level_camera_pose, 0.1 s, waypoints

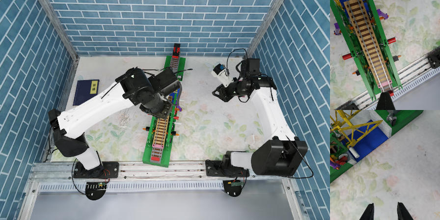R 253 666 478, -41 79 46, 76 2 65, 30. L 2 604 330, 25 94 21, 87 -13 -47, 0. Camera 890, 2 87 49, 100 -2 0
R563667370459579546576502565030 L501651333525594521587487453000

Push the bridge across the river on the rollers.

R568669369469581550585501552031 L497656320515595528595494470000
